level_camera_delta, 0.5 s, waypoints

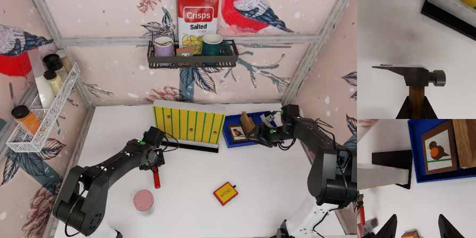R 323 757 533, -57 74 35, 79 62 -4, 56. L -111 804 440, 4 94 34, 97 -11 20, 18. Camera 888, -1 76 65, 100 1 0

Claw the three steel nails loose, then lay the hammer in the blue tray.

R427470443501524551499 L571457506503499432482
